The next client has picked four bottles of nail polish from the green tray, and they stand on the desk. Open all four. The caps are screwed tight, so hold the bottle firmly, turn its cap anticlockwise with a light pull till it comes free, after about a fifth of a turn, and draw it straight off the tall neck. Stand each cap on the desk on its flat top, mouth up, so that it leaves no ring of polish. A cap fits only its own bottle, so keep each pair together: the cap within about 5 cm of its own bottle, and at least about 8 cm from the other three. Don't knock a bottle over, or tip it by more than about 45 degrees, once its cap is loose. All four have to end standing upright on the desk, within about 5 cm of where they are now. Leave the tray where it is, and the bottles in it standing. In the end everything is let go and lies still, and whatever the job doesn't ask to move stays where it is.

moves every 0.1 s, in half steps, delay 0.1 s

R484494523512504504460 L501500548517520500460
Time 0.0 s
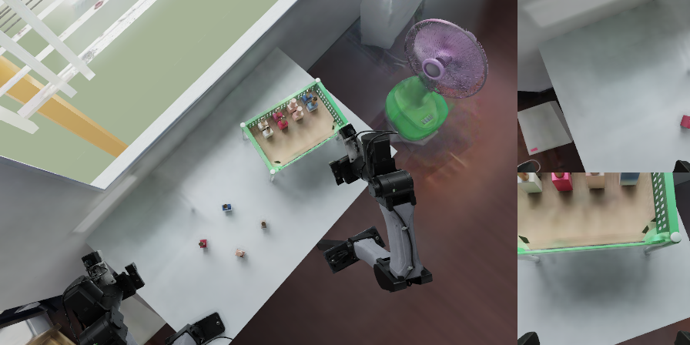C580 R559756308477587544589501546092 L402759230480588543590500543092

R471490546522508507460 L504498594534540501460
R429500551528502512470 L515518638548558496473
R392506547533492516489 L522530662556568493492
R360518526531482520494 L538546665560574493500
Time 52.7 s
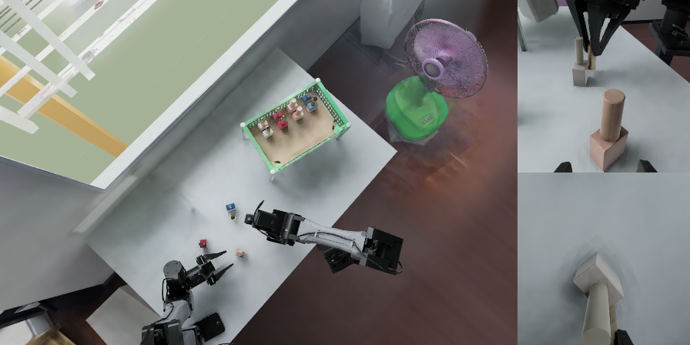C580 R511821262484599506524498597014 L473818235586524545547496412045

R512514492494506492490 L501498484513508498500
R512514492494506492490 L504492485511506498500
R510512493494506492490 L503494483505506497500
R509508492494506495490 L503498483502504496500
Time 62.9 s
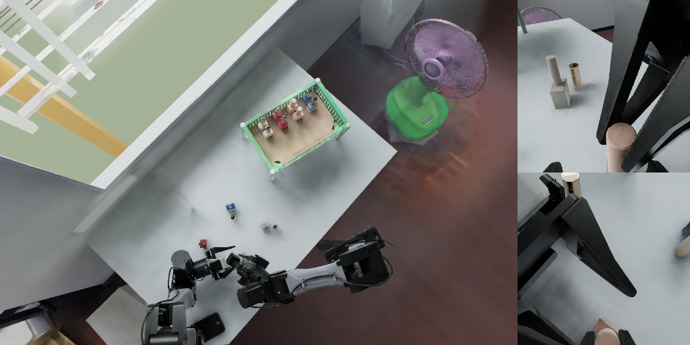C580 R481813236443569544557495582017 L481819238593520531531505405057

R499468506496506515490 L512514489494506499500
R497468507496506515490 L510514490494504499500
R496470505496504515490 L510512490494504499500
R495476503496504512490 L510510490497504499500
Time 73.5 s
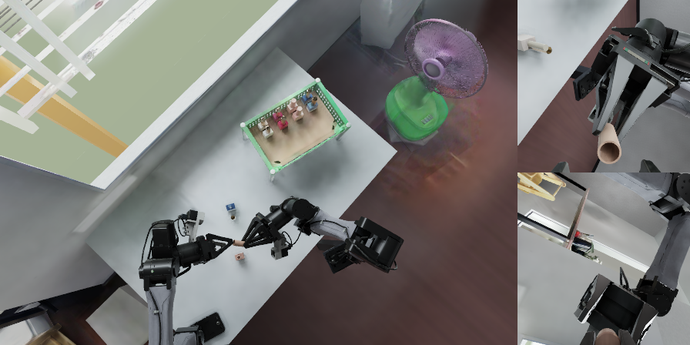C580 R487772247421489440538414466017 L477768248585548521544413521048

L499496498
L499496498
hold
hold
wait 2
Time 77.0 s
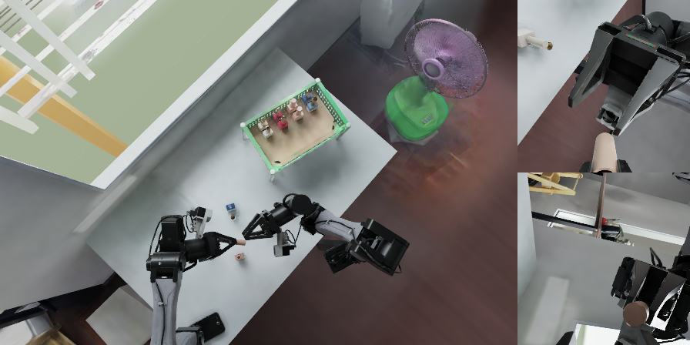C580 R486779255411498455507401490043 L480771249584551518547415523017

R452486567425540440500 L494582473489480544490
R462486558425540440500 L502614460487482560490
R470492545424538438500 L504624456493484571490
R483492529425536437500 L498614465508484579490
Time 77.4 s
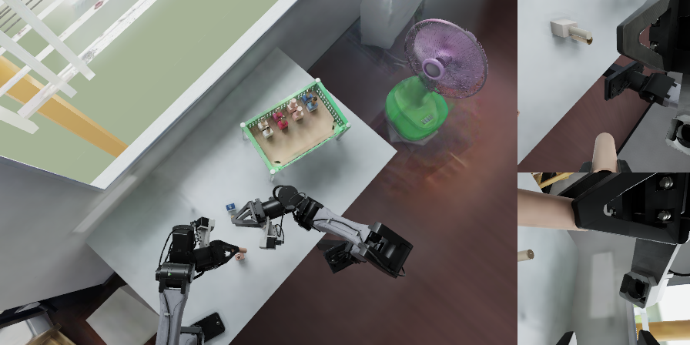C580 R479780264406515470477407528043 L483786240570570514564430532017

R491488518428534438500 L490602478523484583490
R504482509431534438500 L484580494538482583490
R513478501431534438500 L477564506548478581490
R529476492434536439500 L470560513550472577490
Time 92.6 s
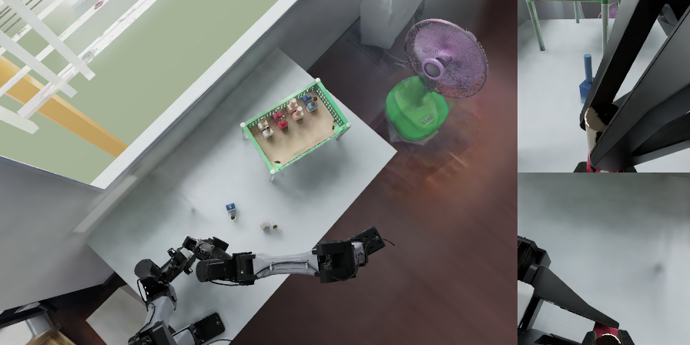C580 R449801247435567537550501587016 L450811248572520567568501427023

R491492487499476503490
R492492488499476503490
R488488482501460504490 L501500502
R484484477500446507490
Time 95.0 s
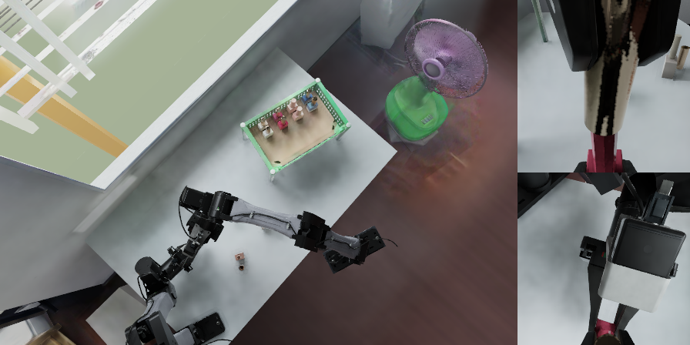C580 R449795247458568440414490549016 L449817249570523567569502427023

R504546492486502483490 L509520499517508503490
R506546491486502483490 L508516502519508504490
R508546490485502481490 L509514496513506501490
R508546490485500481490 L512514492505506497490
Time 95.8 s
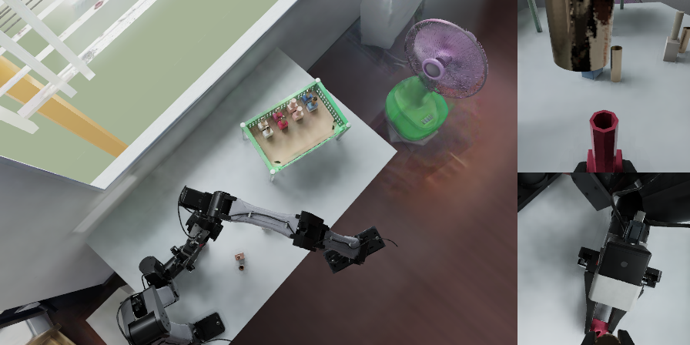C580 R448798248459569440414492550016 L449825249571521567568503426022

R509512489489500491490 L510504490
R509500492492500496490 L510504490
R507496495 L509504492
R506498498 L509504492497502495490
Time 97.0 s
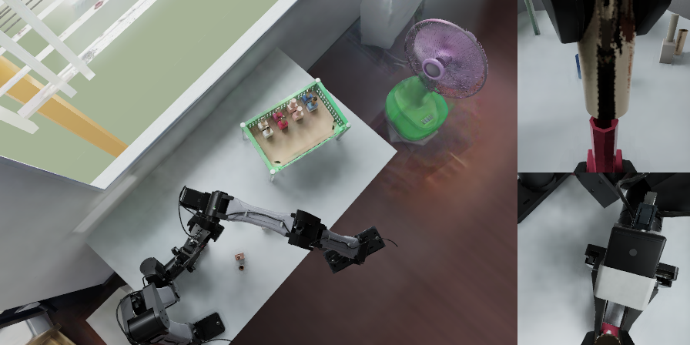C580 R449801246462567436414500551016 L450825249572520566567503426022

R506482508499506498490 L500502500498500501525
R513468515497512495490 L500502500498500501525
R520462515491520484490 L500500500498500501521
R527456511486526476490 L496492505
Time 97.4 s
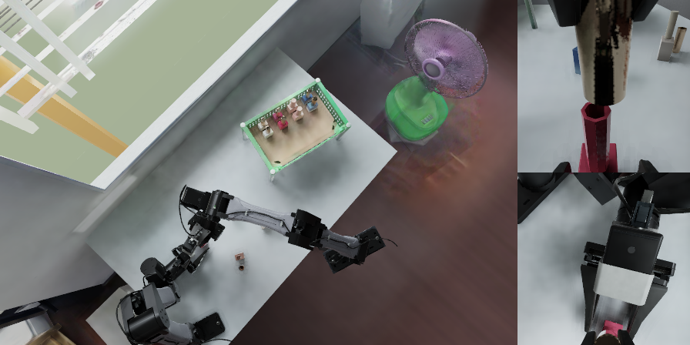C580 R450802247463567436415503553016 L450826248572521566567500426046

R527448504480536468490 L497492507
R525442497474546462490 L497492507
R522438500471554457490 L496492505
R519438504468560454490 L495492503
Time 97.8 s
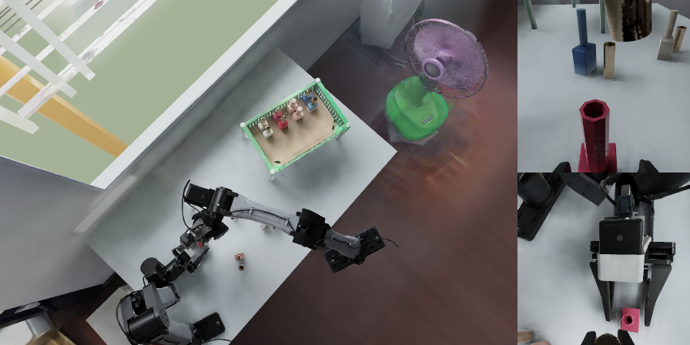C580 R454797248463567436428523566016 L450826248572521566567500426046

R520442508468566449490 L480490492501490502500
R526446509468568447490 L464488479498478501500
R524440510468570454490 L460494474493472505500
R519432514470572463490 L460498477490470507500
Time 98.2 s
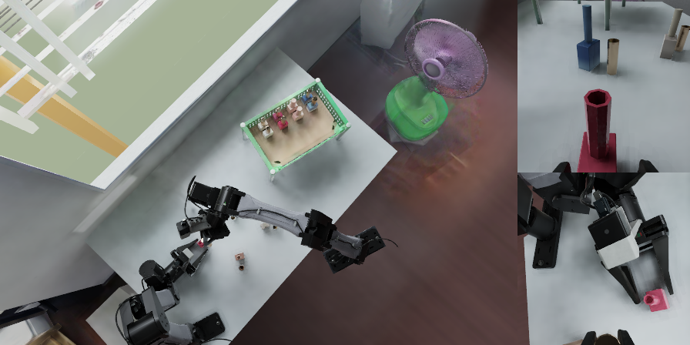C580 R457790248460567437460549577016 L448826245569523569571497430046

R522424514469572468490 L479486498494480516500
R517418515470574474490 L492474510499486523500
R513418508459566479490 L509454520504492531500
R506420501449562482490 L525446522506496537500
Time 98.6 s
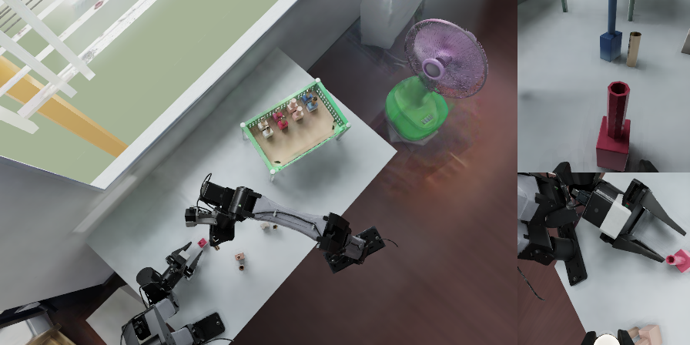C580 R464781248455565439500568573016 L445823245558530575579501438046

R491432504440554483490 L533438516510496539500
R480440506434550485490 L532434512513494540500
R472448509429542485490 L528434505514490539500
R472450509428536487490 L526434499516488538500
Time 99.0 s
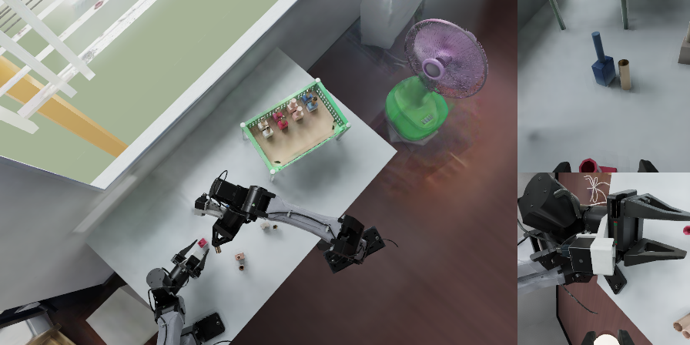C580 R466776248446555436531584545016 L452812246553536577576520438046

R472448512428528487490 L520432491518486536500
R475448513429520488490 L517432486519484535500
R480460516443516488490 L507432478524480535500
R485482517456512489490 L501432473527476532500
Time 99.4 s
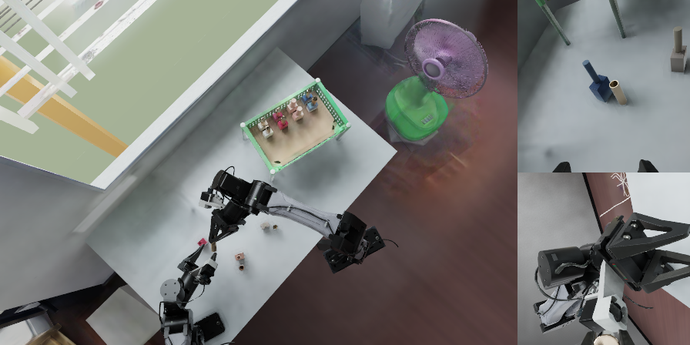C580 R464772251441535428549587502016 L460802241544537582571541443046

R486494515474506494490 L485410474541468528500
R485500510487504499490 L474388476553462524500
R484498509496500505490 L463354489567450510500
R483502507500500507490 L456328499578444497500
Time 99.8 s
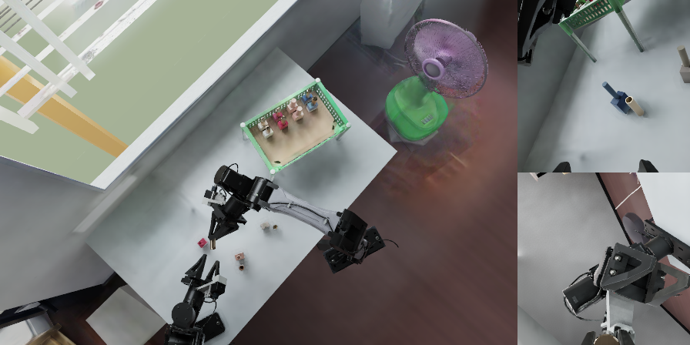C580 R464771251440530426554583491016 L462790236534525591569559458046

R486504507502500506490 L464338518571444483500
R484504509503500508490 L472336529570448471500
R484504509503500508490 L490386531549464476500
R486506507502500506490 L502432528529480485500
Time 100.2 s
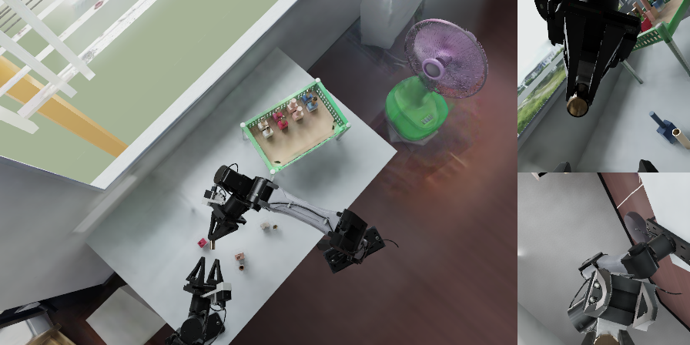C580 R464771252440530426554584490016 L463777238519504598573567483046

R489506505 L495442513524486486500
R493504505 L493440505526492485500
R497500502 L493436500526494485500
L494438499526496485500
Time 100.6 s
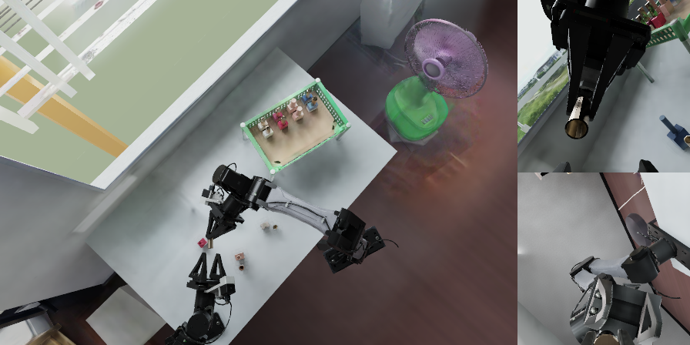C580 R462772252440529426552585490016 L463777240513503599573567489046

L496444498524498486500
L499444498523498487500
L499450498520500486500
L499458498516500489500
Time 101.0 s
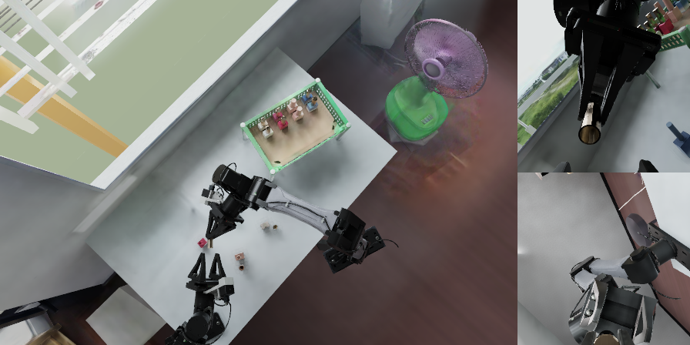C580 R462772252440529426552585491016 L463774240512499599575566492046

L497464499515500490500
L497472499512500492500
L499480498508500494500
L500490500
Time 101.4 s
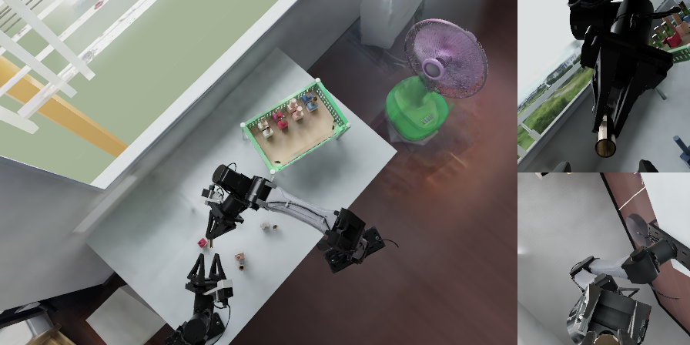C580 R462772252440529426552585490016 L463770240512492599577563496046

hold
hold
L500504500
L500506500
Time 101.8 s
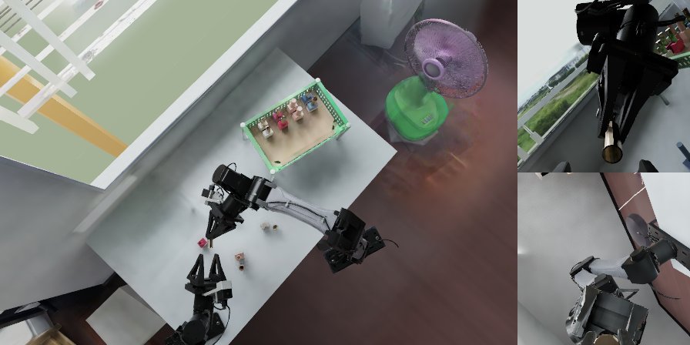C580 R462772252440529426552585491016 L463769240511491599578563497046

L500506500
L500506500
L500504500
L500504500
L500504500
L500504500
L499504513495496506495
L501504526491494508495
L500504536488492511494
L497488541491492508494
L497474534497494502494
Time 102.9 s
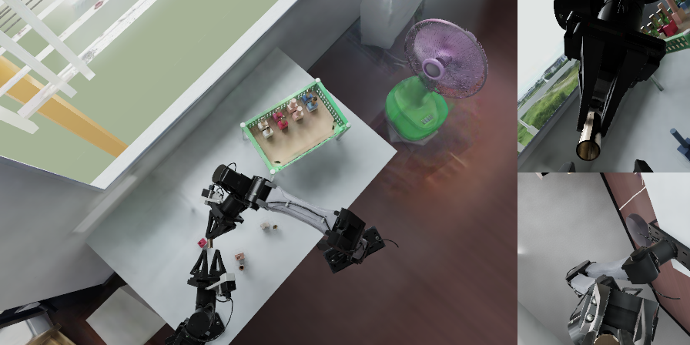C580 R462771252439529426552585491016 L464774244510500600574567493039

L498474526498494501494
L502474513502498499494
L501474509503500498494
L503476505503500498494
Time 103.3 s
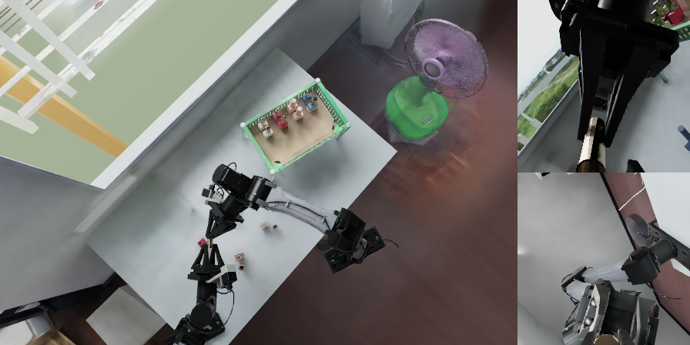C580 R462772253439529426552585490016 L463774247506503600573568494030

L503476505503502498494
L505476504503502498494
L505478504503504498494
L507482503503504498494
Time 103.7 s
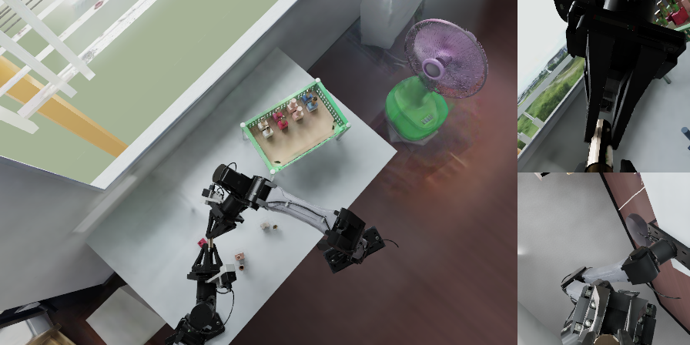C580 R462772253440529426552585490016 L463773248505502600573568495021

L504490502502502499494
L500496500500500500494
L500498500500500500494
L500498500500500500495
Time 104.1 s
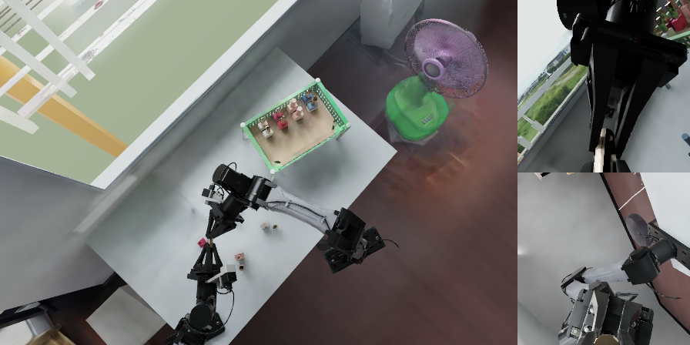C580 R462772253439529426552585490016 L463771248506501600574567494016

L500498500500500500495
L500498500500500500507
R501500502501500502528 L501500497500500500490
R502500503501500502528 L499502496
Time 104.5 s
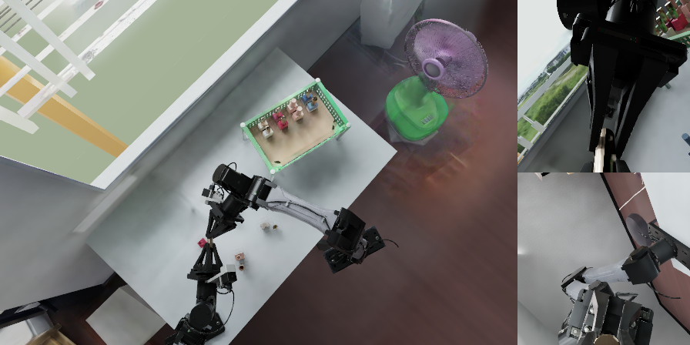C580 R462772253439529426552585490021 L463771248506502600574567494015

R510502515503506498522 L501518480499504498490
R518504526505510497500 L503534469494508499490
R526508531512514492500 L504556471481510501490
R533514531516518489500 L508580480465510502490
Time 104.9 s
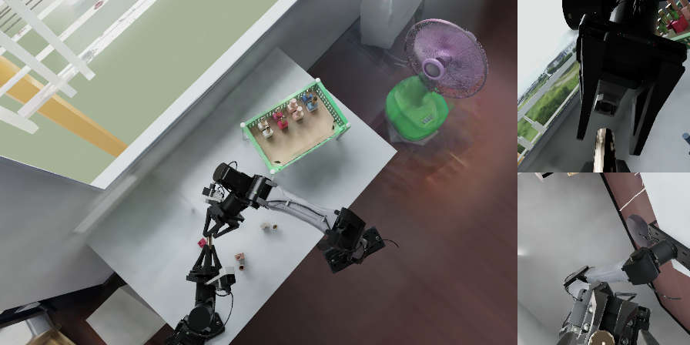C580 R463772255438529427552584489043 L462770245508500600574566494015

R537506511527514486500 L503618491437506511490
R539492493535512488500 L494638495416502519490
R540484494542512491500 L468632481404492520490
R543480499543512492500 L443632466399486516490
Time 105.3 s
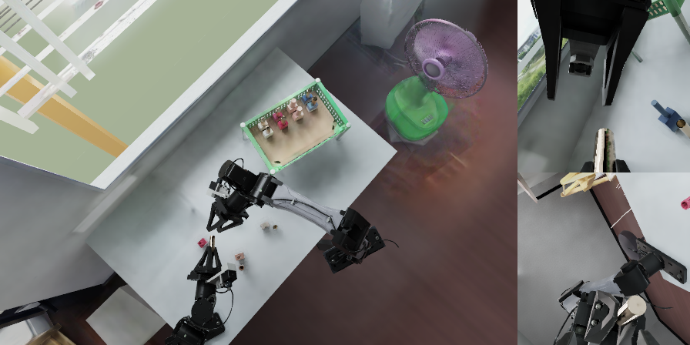C580 R465774258435539434557582492043 L463781245509526596570566475015

R556476508537512494500 L424624438399478504490
R569474516531512496500 L416614417399474494490
R575486538519516492500 L436604418402474480490
R577502559510520486500 L460598423404476469490
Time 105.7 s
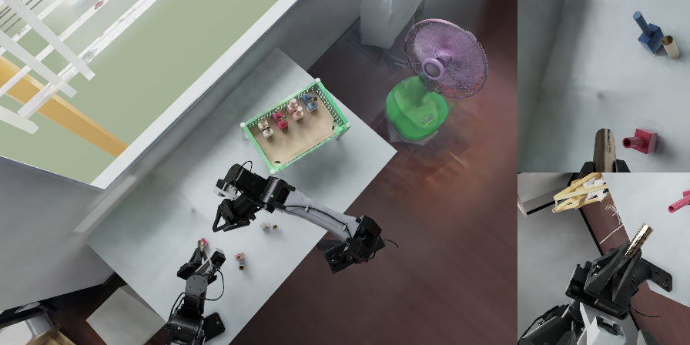C580 R471768258433548444557582501043 L451794242497566575574552457015

R554506568498516489500 L493600447410480460490
R531502556488508496500 L511606463415484454490
R518498529490502500500 L520602472427488460490
R507500510493498500500 L519588478439488467490
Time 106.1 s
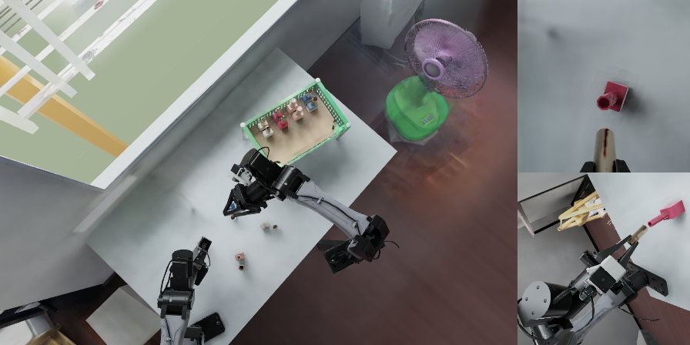C580 R477767271428549450559581493043 L446810239505594535587513452015

R508504497496496498500 L516570481455496480490
R507504495 L509560484464502490490
R508504497 L497540485479504502490
R508504497 L488524489490506510490
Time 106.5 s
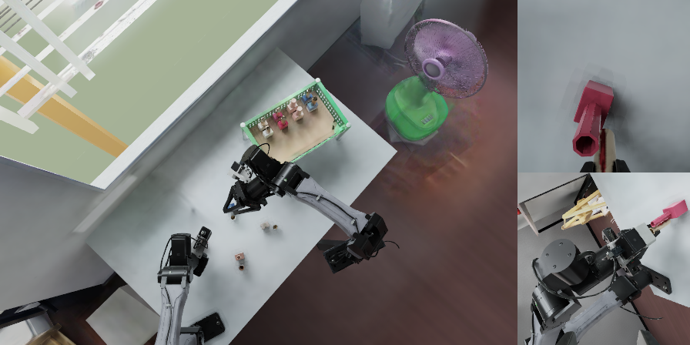C580 R477767271428548449559580492043 L447819240511597520588499453015

R508506497 L488516489494506509490
R506504498 L488518486491504508490
R506504498 L490520485490504507490
R504504499 L491520487490504507490
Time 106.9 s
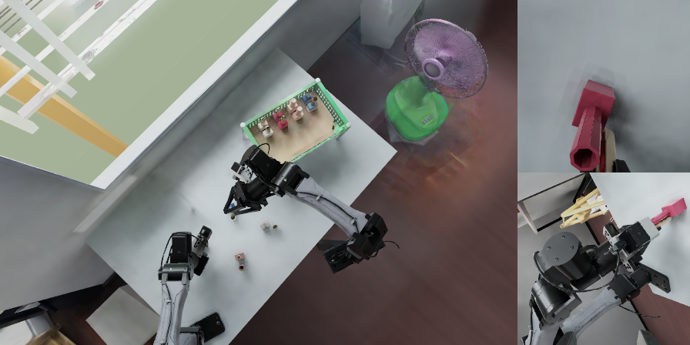C580 R478767270429548449560580493043 L447820240511598518588499452015

L491518487492502506490
L489514488493502507490
L491512487493502507490
L491512487495502506490
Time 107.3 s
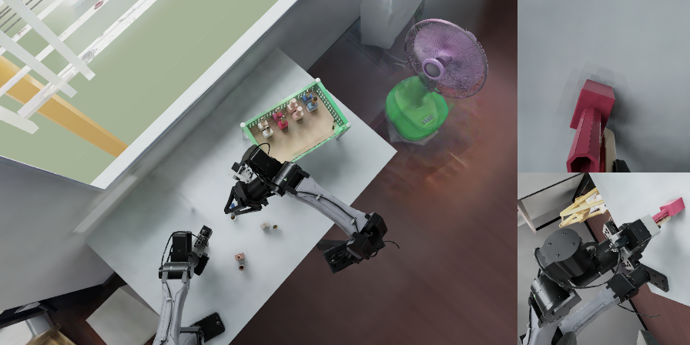C580 R478767270429548448560580493043 L447821239511598516587499451015

L491512487495502506490
L494512487493502505490
L494512487493502505490
L497510488494502502490
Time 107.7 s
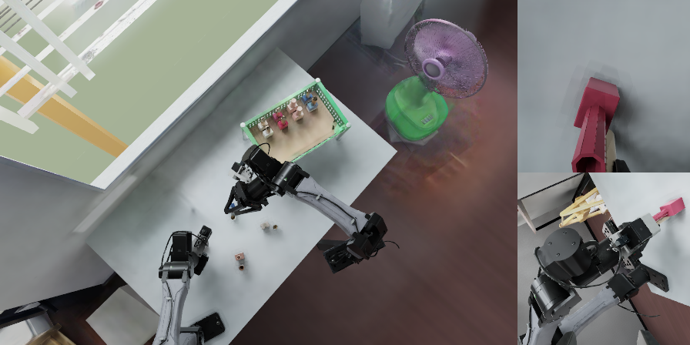C580 R478767270429548448560580493043 L446821239509598516587500451015

L499506488
L500504490
L500504493
L500504493
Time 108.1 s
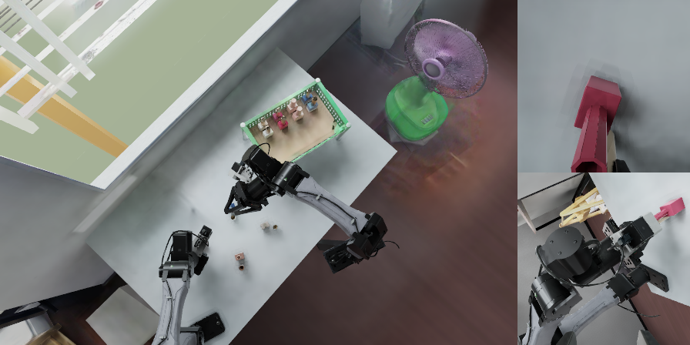C580 R478767270429548448560580493043 L446822239508599515587501450015

L500504493
L500504493
L501504494
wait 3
L501500497500500500529
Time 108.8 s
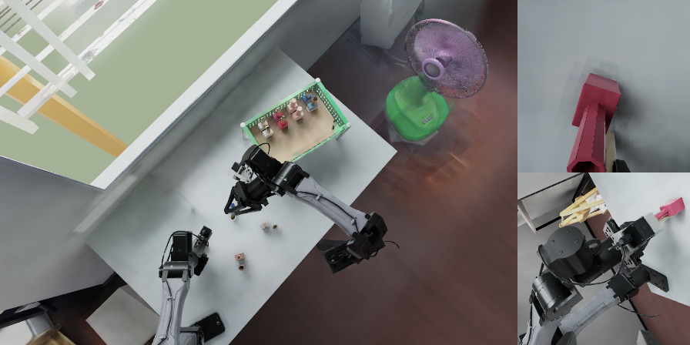C580 R478767270429548448560580493043 L446822239508599515587500450015

L501500497500500500529
L502500499500500500521
hold
L501496502
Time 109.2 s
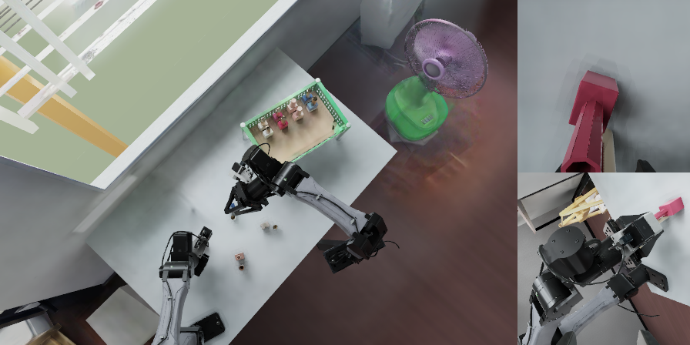C580 R478768270429548448560580493043 L446823238508599514587500450043

L501496502
L500488500506500501500
L499478498510498500500
L496458481514498500500
L496440466519498499500
L496430459507500500500
L497430456493502500500
